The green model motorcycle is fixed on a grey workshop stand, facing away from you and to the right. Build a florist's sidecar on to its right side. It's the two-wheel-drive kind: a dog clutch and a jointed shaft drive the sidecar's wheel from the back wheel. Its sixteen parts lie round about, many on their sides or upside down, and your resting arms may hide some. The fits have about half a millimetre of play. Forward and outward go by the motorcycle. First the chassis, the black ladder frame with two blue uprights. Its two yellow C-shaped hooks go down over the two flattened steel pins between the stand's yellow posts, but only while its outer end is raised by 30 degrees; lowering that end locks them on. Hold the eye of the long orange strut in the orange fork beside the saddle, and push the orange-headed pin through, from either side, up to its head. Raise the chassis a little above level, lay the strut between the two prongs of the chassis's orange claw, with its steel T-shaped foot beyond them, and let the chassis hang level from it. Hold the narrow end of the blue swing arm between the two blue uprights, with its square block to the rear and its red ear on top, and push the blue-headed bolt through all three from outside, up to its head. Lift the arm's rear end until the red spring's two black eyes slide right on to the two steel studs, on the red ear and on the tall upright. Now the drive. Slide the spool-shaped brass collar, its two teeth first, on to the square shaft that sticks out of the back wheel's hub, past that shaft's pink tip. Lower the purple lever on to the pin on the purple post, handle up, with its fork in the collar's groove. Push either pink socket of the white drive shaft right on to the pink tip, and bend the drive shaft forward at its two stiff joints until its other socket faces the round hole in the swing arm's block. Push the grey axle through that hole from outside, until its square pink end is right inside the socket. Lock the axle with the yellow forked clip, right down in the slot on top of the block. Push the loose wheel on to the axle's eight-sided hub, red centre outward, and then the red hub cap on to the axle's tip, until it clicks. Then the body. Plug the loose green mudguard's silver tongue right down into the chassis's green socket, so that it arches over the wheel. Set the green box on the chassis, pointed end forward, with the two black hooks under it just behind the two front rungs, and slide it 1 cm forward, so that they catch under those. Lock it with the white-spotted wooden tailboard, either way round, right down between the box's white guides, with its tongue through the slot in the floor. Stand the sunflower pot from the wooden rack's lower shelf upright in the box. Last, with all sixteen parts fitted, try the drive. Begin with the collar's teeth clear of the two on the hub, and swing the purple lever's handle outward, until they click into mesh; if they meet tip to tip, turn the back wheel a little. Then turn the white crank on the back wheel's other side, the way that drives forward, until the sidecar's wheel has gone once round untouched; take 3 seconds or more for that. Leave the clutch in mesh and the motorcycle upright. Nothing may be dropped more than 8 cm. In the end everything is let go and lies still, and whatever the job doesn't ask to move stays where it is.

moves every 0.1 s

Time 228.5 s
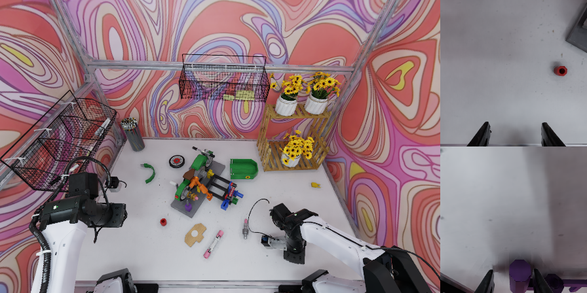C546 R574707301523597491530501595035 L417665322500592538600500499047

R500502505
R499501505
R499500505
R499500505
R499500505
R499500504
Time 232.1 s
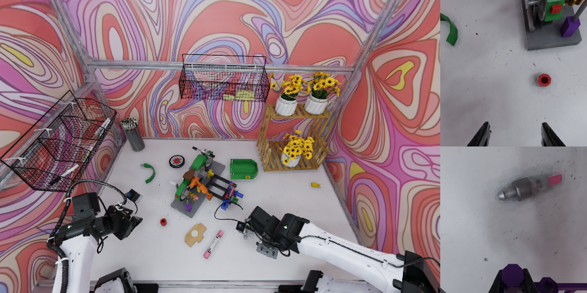C546 R543692312498596529537473589016 L427679328532576556581509442047

R453478522515505519490 L517505508511518498500
R450477523515505521490 L518505507512519498500
R447476524515505523490 L519505508513520498500
R450476523514504521490 L519506506512518498500
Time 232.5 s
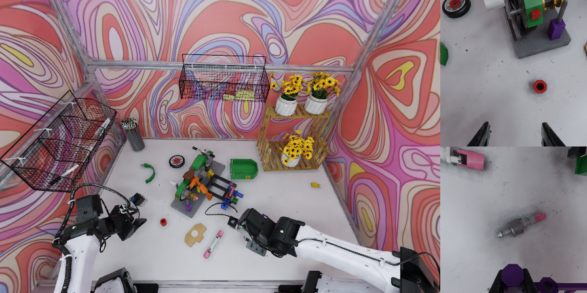C546 R532690316486591540543469585016 L431682330540571557571514432047

R447475523513503523490 L520505506512519497500
R445473524513503525490 L521504506513520497500
R448472522513502524490 L520503505512519497500
R445471522513502525490 L522503505512519497500
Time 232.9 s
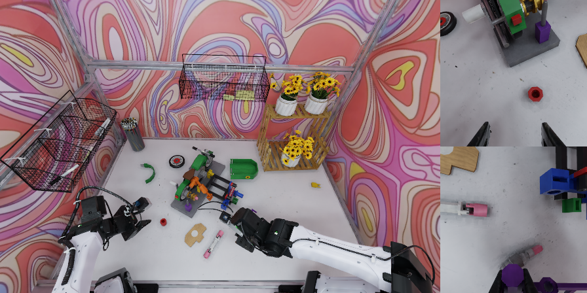C546 R520687320473584548549469582016 L434685331549567555561519423047

R444470522512502527490 L523503505513520497500
R449473520511501525490 L521503503512519497500
R447471520510501526490 L521503503512519497500
R444471519510500528490 L523503503513520497500
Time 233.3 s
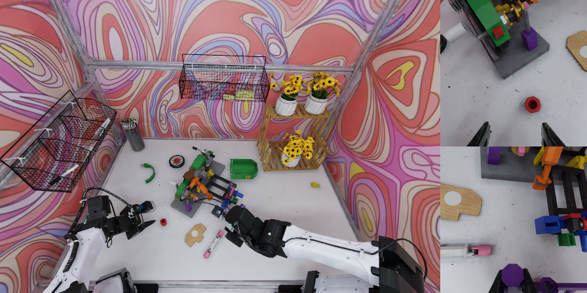C546 R509684325461574555554471579016 L439687333558562552548526416047

R449474516508499525490 L522502502511518497500
R448472515508498527490 L530505502511517496500
R446469515508498529490 L538506503511517496500
R445470514507497530490 L533505501508513496500
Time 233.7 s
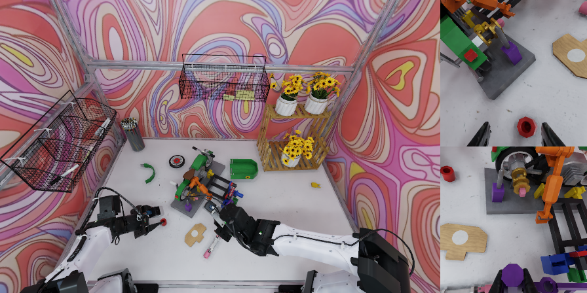C546 R497682330449563558558476578016 L448691333567558546532533411047

R446470513506496529490 L518499503505507495500
R445467513506496531490 L506495504504502495500
R443464514506495532490 L505496501502501495500
R443461515506495533490 L505497499500501495500
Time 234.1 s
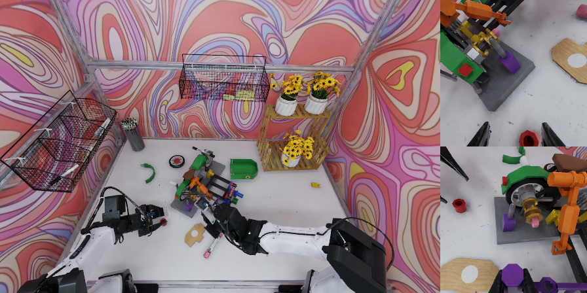C546 R486683333437553557559485579016 L450690334569556547529537412047

R445457514506495533490 L505498497499501495500
R455455512506496529490 L504499496499501496500
R461453511506496528490 L503500496499501497500
R466454510505496526490 L502500498
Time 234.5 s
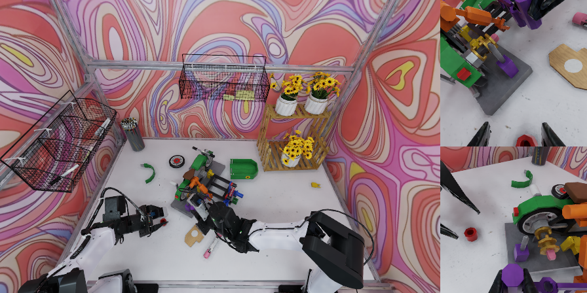C546 R476680336428540556559493581016 L451690334571553546530536412047

R469457509505496524490
R472463508504497519490
R476468508504498515490
R478471508503499512490
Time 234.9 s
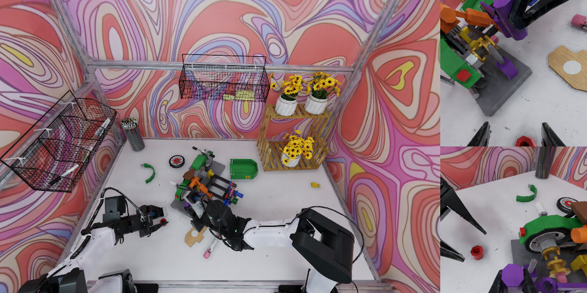C546 R470677338423533555558497582016 L451690334572553546530535411047

R480475508503499511490
R481477507503500510490
R482480507503500509490
R484479506503500509490
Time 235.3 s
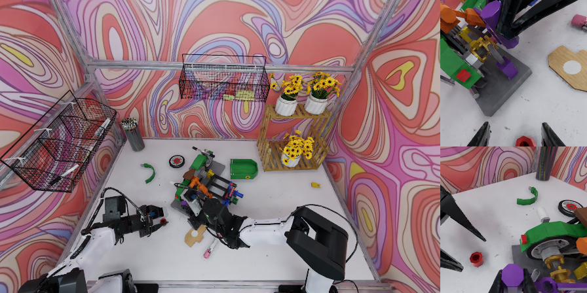C546 R467677339423533555558498582016 L451690334572553545530535411047

R486478505503499509490
R488477504503499509490
R489477504503499509490
R489478504503499509490
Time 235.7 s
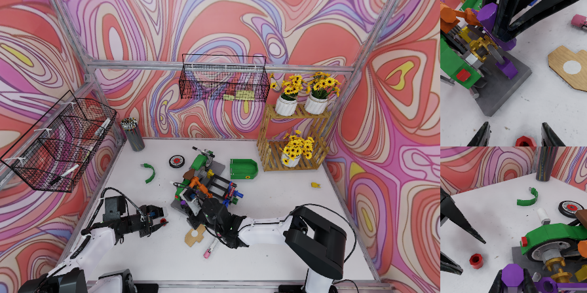C546 R467677339423532555558498582016 L451690334572553545530535411047

R489478504503499509490
R491480503502500508490
R494484502502500506490
R494484502502500506490
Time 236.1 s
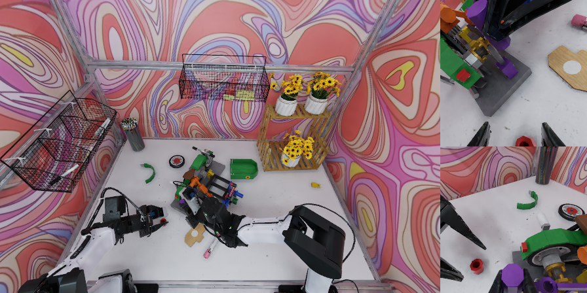C546 R466676340423530556558499581016 L451690334572553545530535411047

R494485502503499506490
R494485502503499505490
R495485501503499505490
R495486501503499505490
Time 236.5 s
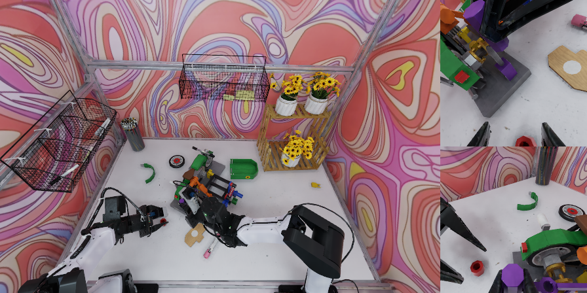C546 R465676340423530556558500581016 L451690334572553545530535411047

R496486501503499504490
R496486501503499504490
R497487501502499504490
R498492500
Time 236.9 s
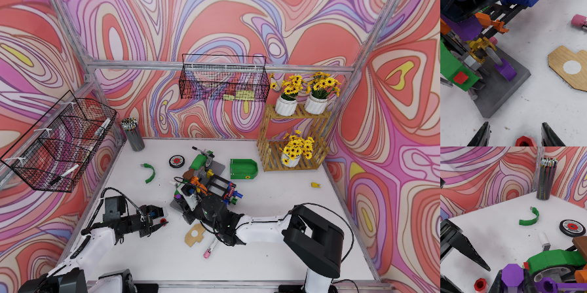C546 R462668341419520556557501582016 L451690334572553545530535411047

R506514498498501495490
R508521496497501493490
R500500500500500500490 L500500500
R500500500
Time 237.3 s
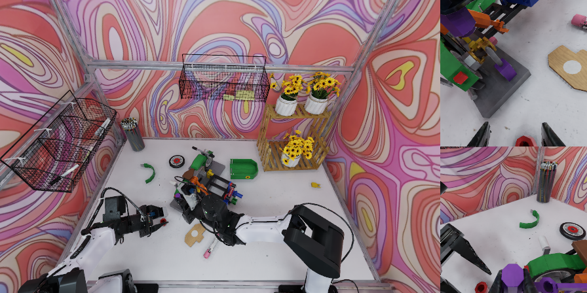C546 R462667341419519556557502582016 L451690334571553545530535411047

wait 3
R502501499
R504502499
R504507499499501497490
R504511499499501495490
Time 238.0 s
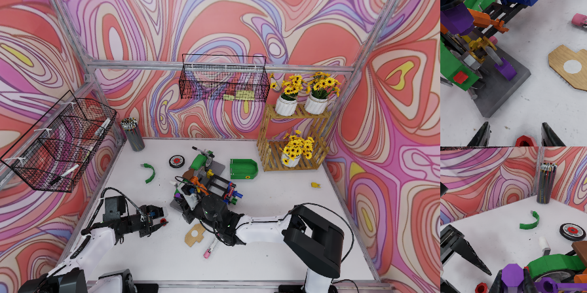C546 R462667341419518556557502582016 L451690334571553546530535411047

R504514499498501494490
R504517499498502493490
R503520499498502492490
R502521498497501492490
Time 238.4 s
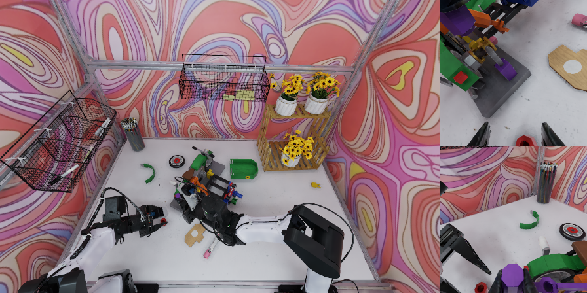C546 R462667341419518556557501582016 L451690334571553546530536412047

R502521498497501493490
R501520499498501494490
R500521499498501494490
R500523499497501494490
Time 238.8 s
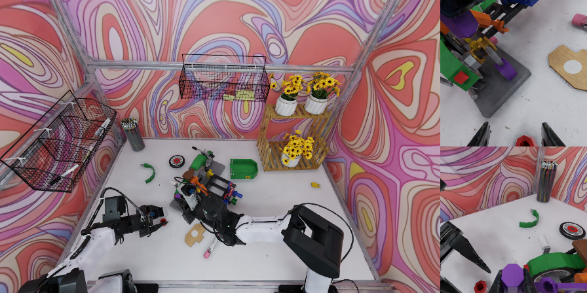C546 R462668341419519556557501582016 L451690334571553546530536412047

R500522499497501494490
R500519499498501495490
R501517499498501495490
R501517499498501495490
R501517499498501495490
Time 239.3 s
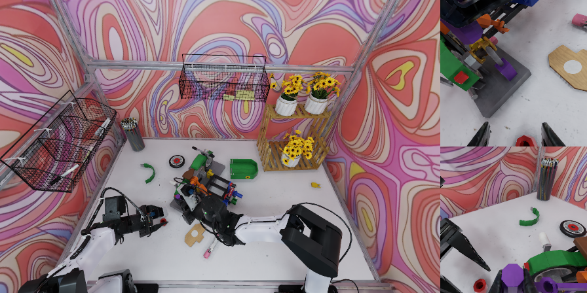C546 R462669341419520556557501582016 L451690334571553546530536412047

R501517498498501495490
R501515499498501495490
R501512499498501496490
R501508499499501497490
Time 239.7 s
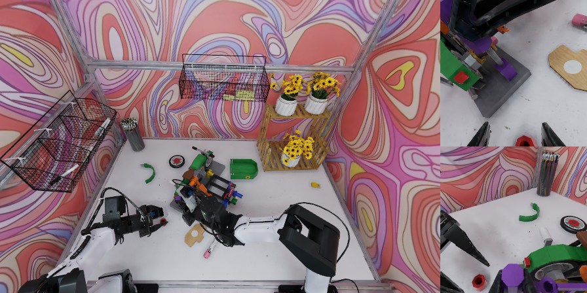C546 R462672341420523556558500582016 L451690334571553546530536412047

R501505499
R501503499
hold
hold
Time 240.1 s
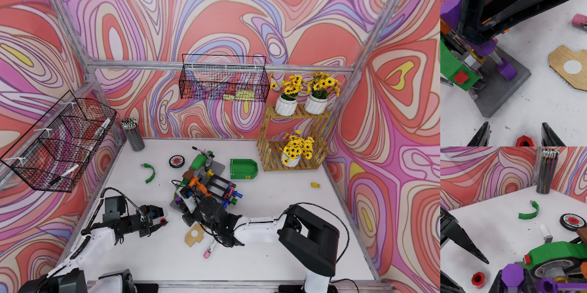C546 R462673341421524556558499581016 L451690334571553546530536412047

hold
R500502501500502500490
R500503501500504501490
R500503501499504501490
R500501501499503501490
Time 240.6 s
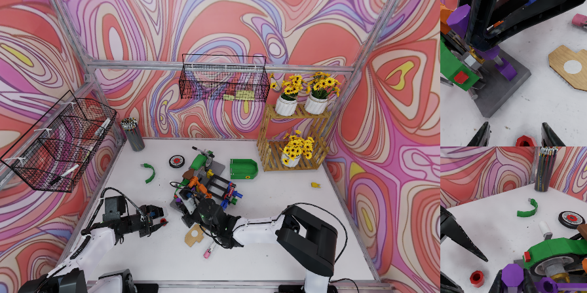C546 R462675341423525558560498580016 L451690334571553546530536412047

R500497502
R500497502
R500497501
R499497501
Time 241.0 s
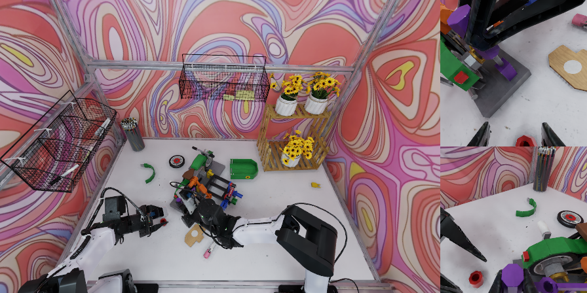C546 R463675341423525559561499579016 L451690334571553546530536412047

R499497501
R499497501
R499497500
R499497500
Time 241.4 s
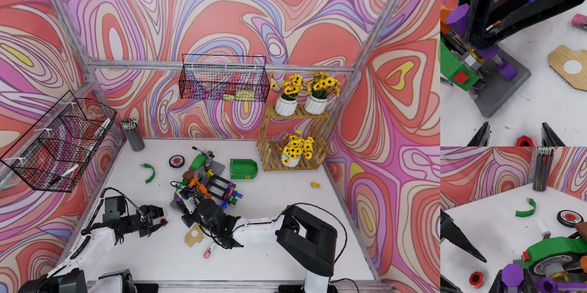C546 R463674341423525559561500579016 L451690334571553546530536412047

R499497500
R499497500
R499497500
R499498500
R499498500
R499499500
R498500501
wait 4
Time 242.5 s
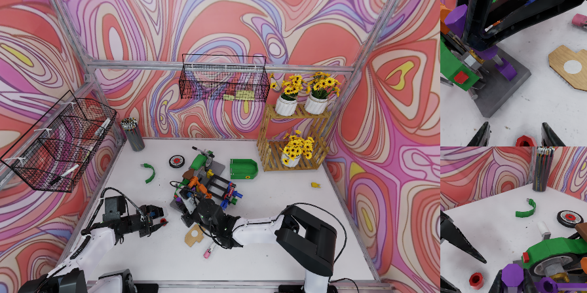C546 R462674341424525559561500579016 L451690334571553546530536412047

hold
hold
R499498500
R500498500
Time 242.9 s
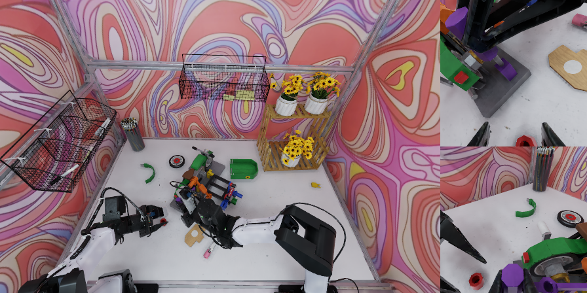C546 R462675341423525559561500579016 L451690334571553546530536412047

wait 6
R500501499
R500502499
hold
R500502499501500501490
R500504499
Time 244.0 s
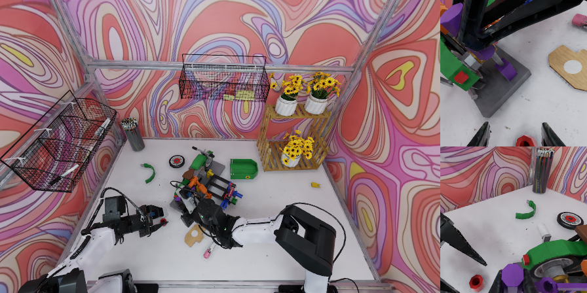C546 R462674342423523560561500579016 L451690334571553546530536412047

R500506499
R501510499
R502513499499500498490
R503512498
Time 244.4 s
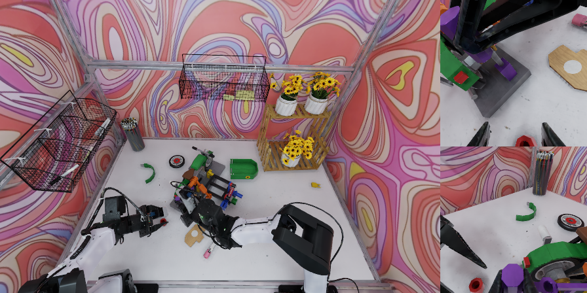C546 R461674342423522560561500579016 L451690334571553546530535412047

R503511498
R503510498
R503510498
R503510498
R503510498
R503510498
R503510498499500497490
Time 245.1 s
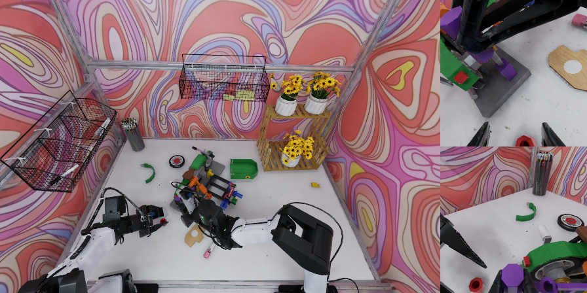C546 R462674342423521560561501579016 L451690334571553546530535412047

R502510499499500497490
R502510499499500497490
R502509499499500497490
R501509499499500497490
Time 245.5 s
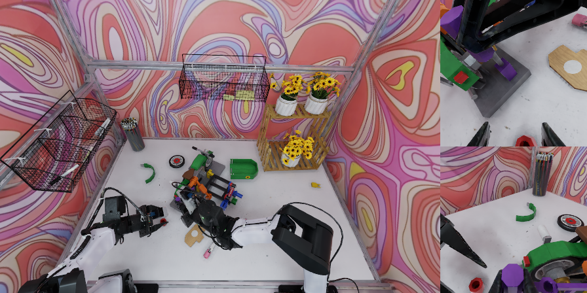C546 R462674342423521560561501579016 L451690334571553546530535412047

R501509499498500497490
R501509499498500497490
R501509499498500497490
R501509499498500497490
R501509499498500497490
R501508499498500497490
R501508499498500497490
R501508499498500497490
R501508499499500497490
R501506499
R501506499
R501506500
R501506500
R501506500
R501506500
R501506500
R501506500
R501506500
R501506500
R501503500
R500500500500500499490
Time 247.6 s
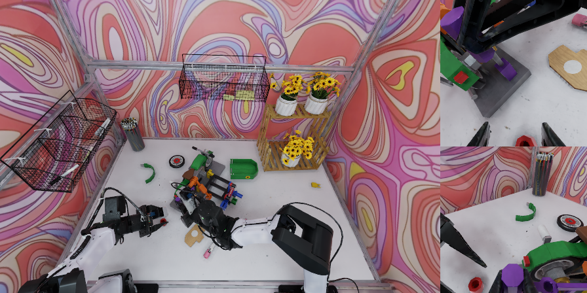C546 R462674342423521560561499579016 L451690334571553546530535412047

R500498500
R500496500
R501496500
R501496500
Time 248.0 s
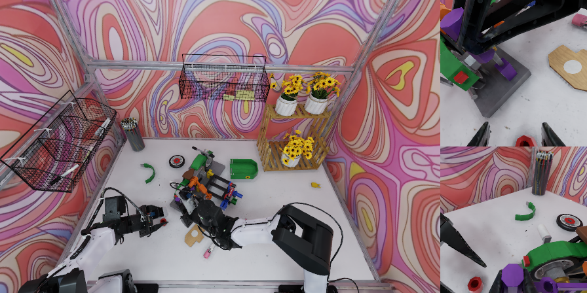C546 R461674342423522560562499579016 L451690334571553546530535412047

R501496500
R501496500
R501496500
R501496500
R501496500
R501496500
R501496500
R501496500
R501496500
R501496501
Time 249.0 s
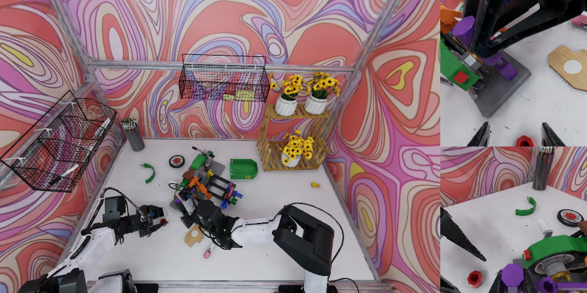C546 R462676341424526560561498579016 L451690334571553546530535412047

R500491502501500504490
R499490502502500505490
R499490501502501505490
R499489501502501505490
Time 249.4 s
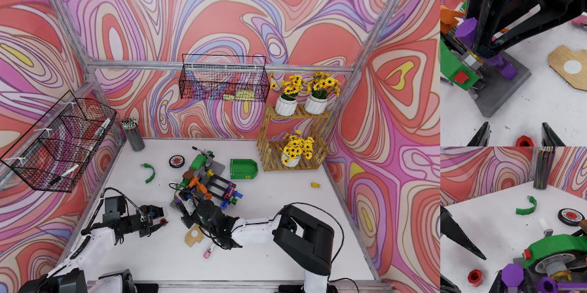C546 R462677341424526559561498579016 L451690334571553546530535412047

R499490502502501504490
R499490502502501504490
R499490502502501504490
R499497501500500500490
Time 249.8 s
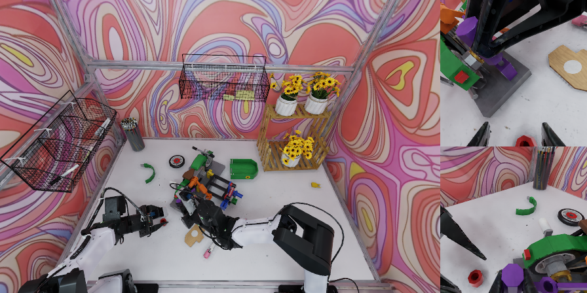C546 R462676341424525559561499579016 L451690334571553546530535412047

R500503500499500497490
R500505499499500496490
R500500499499500497490
R500496500499500497490
R500491500
R500486500500500499490
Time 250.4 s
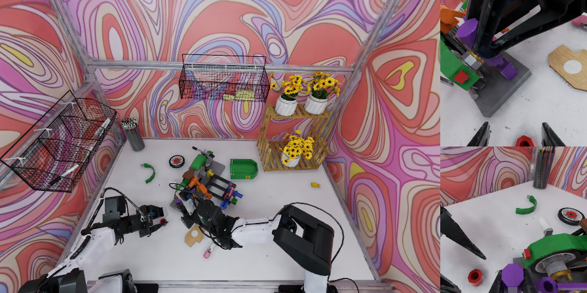C546 R462677341424527559561499579016 L451690334571553546530535412047

R500485500
R500485500
R500485500
R500485500
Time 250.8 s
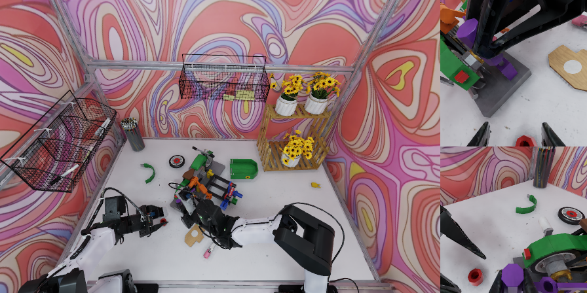C546 R462677341424528559561499579016 L451690334571553546530535412047

R500486500
R500486500
R499486500
R498486501
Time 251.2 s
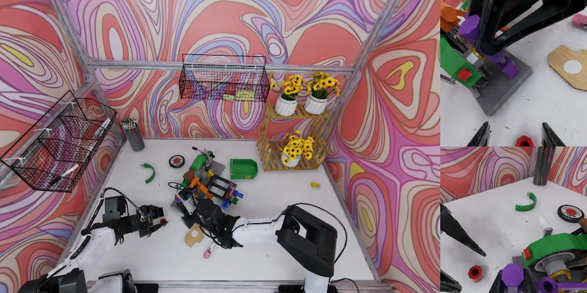C546 R463677341425530559561498579016 L451690334571553546530535412047

R497487501502500502490
R497487501502500503490
R497487501502500503490
R497487501503500504490
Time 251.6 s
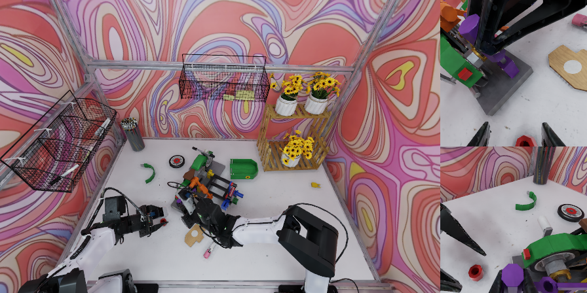C546 R463676341425530559561498579016 L451690334571553546530535412047

R497487501503500504490
R497490501502500503490
R497495501
R497497501
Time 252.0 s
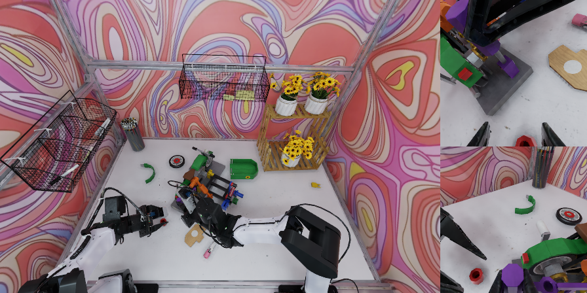C546 R463674341425529559561498579016 L451690334571553546530535412047

R497498501
R497499501
R498501500
R499504500
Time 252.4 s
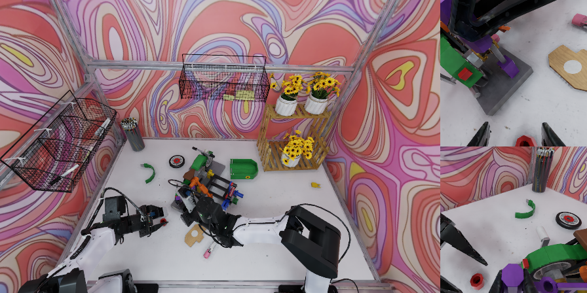C546 R462672341424526560561499579016 L451690334571553546530535412047

R500505499
R500506500
R500506500
R500506500
R503507499500499500490
R505507498500498502490
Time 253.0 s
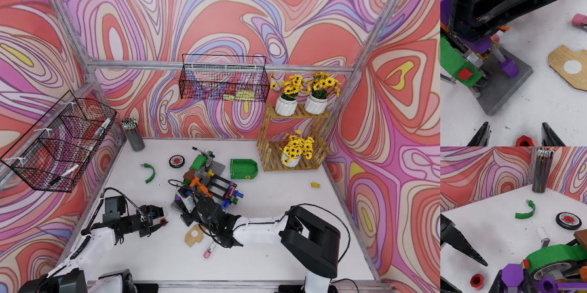C546 R462672341424525560561499579016 L451690334571553546530535412047

R506507497
R506508498
R505508500
R505507500
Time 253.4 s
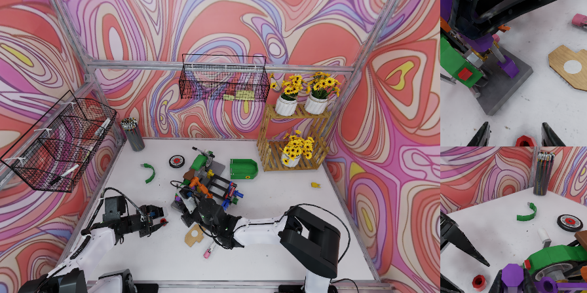C546 R462671341423523559561500580016 L451690334571553546530535412047

R506509501
R506510501
R505509500
R503505501
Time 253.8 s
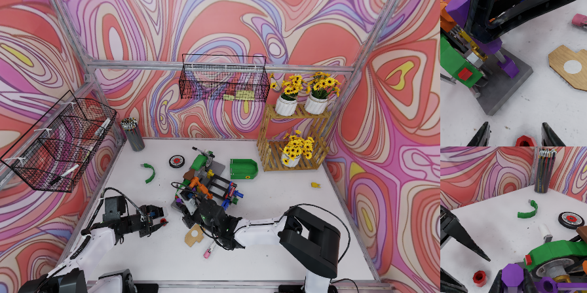C546 R463673340422524558560500580016 L451690334571553546530535412047

R502502501
R501501502
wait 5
R501502501
hold
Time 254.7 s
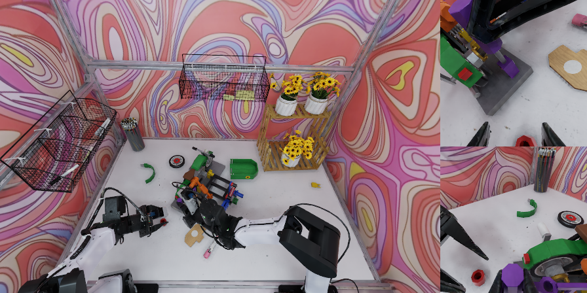C546 R464674340423524558560500580016 L451690334571553546530535412047

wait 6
R500501500
R499502500
R500502500
R500502500
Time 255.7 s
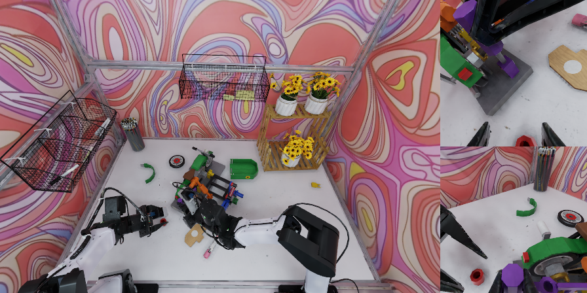C546 R464675340423525558560500580016 L451690334571553546530535412047

hold
hold
R499501500501500501490
R499503500
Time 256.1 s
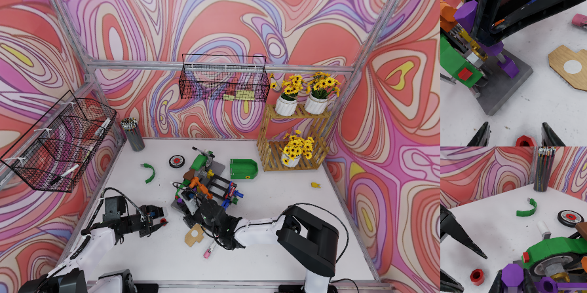C546 R464675341422524558560500580016 L451690334571553546530535412047

R500505500
R500505500
R500503500
hold
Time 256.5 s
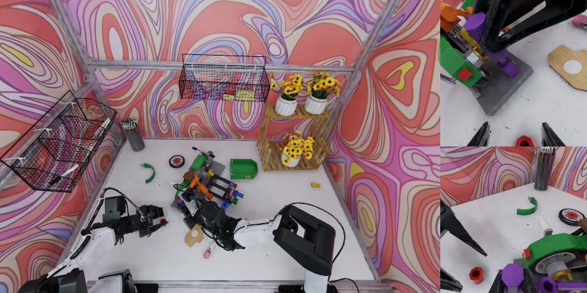C546 R464677340422524558560500580016 L451690334571553546530535412047

hold
hold
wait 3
R499501500
R499503500
